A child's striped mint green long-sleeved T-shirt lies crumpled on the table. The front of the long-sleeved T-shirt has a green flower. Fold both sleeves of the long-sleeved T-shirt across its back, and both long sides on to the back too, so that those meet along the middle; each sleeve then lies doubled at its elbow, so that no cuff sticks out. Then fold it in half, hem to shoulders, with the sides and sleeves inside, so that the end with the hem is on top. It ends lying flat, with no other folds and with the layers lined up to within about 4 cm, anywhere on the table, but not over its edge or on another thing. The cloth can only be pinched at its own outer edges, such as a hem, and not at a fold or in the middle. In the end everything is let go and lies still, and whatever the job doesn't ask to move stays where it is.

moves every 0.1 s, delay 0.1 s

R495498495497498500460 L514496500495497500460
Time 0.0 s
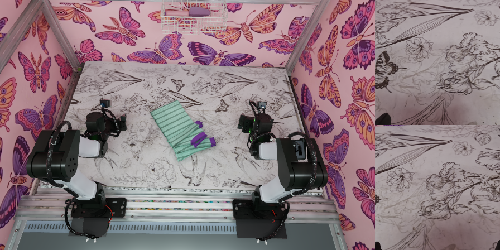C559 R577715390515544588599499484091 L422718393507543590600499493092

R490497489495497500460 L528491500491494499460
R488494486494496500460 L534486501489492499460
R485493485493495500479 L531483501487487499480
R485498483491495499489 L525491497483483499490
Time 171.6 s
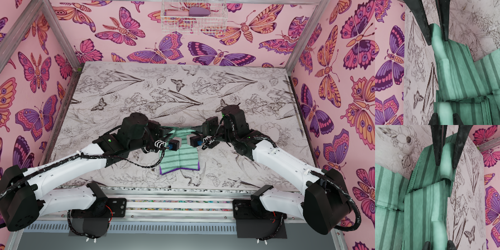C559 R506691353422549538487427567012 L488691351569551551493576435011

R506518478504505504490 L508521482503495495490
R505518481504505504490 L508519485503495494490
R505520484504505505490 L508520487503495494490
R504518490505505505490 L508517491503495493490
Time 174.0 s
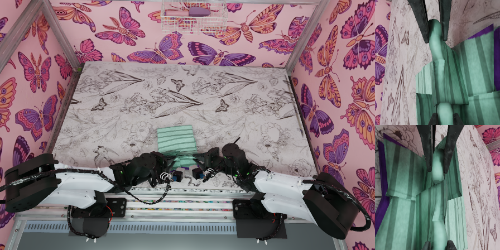C559 R508712339421543544493423564012 L491713338569547556499577437011

R501503499
R501503498
R501503499
R501503499
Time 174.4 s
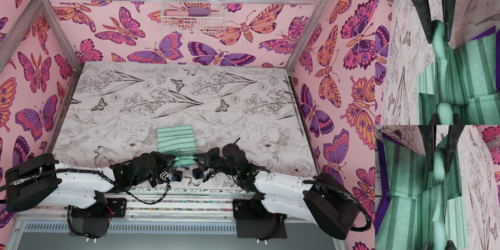C559 R509712339421544544493423564012 L491713338569546556499578437011

R501503499
R501502499
R501502500
hold
hold
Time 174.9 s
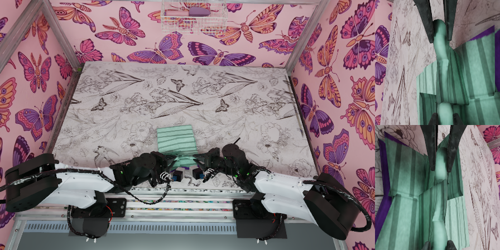C559 R509713339422544544493424564012 L491713338569546556499578437011

hold
R501501495 L500500494499500501490
R501500491498500499490 L501500490498500501490
R501500488 L500499488
R501500492 L499497493498499500490
R501500493497500500490 L498496496498498499490
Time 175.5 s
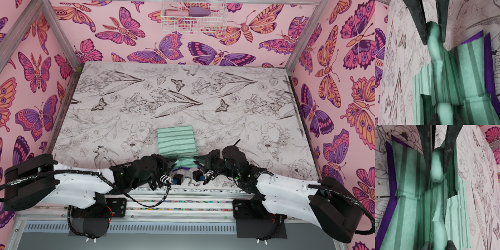C559 R509713336422545543492424565012 L492713334570548553497576436011

R500499493497501500490 L498497496498497499490
R500499490497500500490 L499496494498498499490
R499498490497500500490 L499496492497498499490
R500499493497500500490 L499496495498498499490
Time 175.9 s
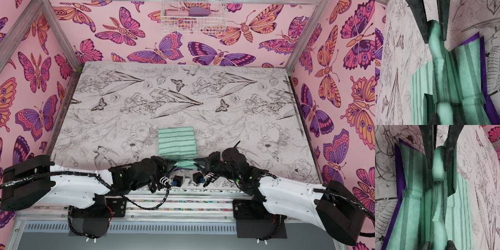C559 R509713334422547542491426566012 L491713332570549553497575434011

R499499496 L499496498
R499498498 L499496501
R498496499 L499495502
R497496499 L500495502
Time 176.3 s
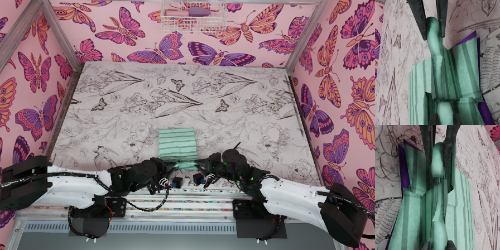C559 R510713333423548542491427567012 L491714331569550552497574433011

R497496499 L500494502
R497496499 L501495502
R497495500 L502495502
R498495501 L502496501
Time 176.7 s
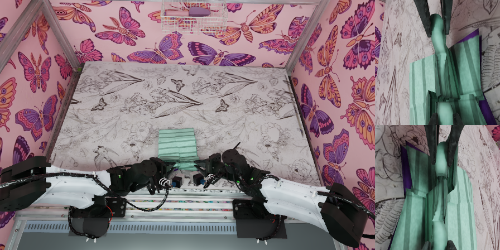C559 R510713332423548541491427568011 L491713331569550553498574433011

R498495501 L503496501
R498495501 L502497500
R498495501 L502497500
R498495501
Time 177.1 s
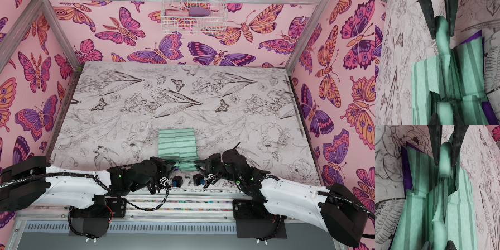C559 R510713332423548541491427568011 L491713331569549554499574433011

R498495501
R498495501
R498496501
R498496501
R498497500
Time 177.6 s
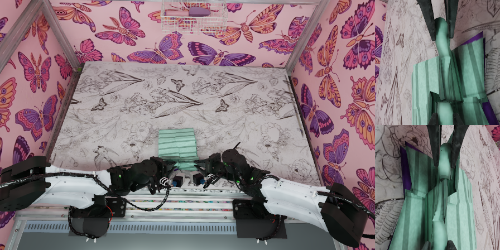C559 R509713332423548541491427568011 L491712331569549554499574433011

R499497500
R499497500
R499498500
R499499500500500501521 L500500500500500500522
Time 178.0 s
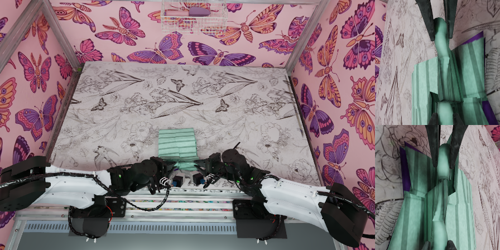C559 R509712333422548541491427568011 L491712331569549554499574433011

R499499500500500501521 L500500500500500500522
R499499500500500501517 L500500500500500500517
R499498500
hold
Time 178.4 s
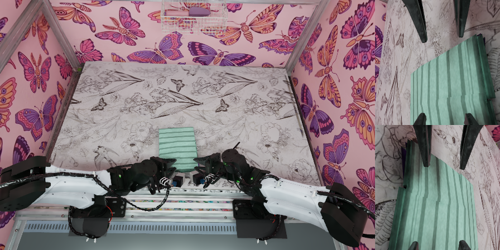C559 R509713332423548541491428569031 L491712331569549554499574433032

R500498501
R500498501
R500498501
R511492493500500498500 L492495490
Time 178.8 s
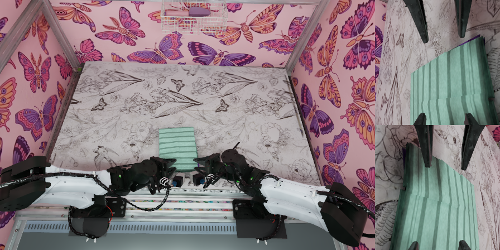C559 R509713332422548541491428569031 L491712331569549554499574433032

R522486485499500496500 L484489480
R521489487498500496500 L484491482
R526498499490504495500 L474499496493496501500
R531512511481508493500 L466509510486492503500
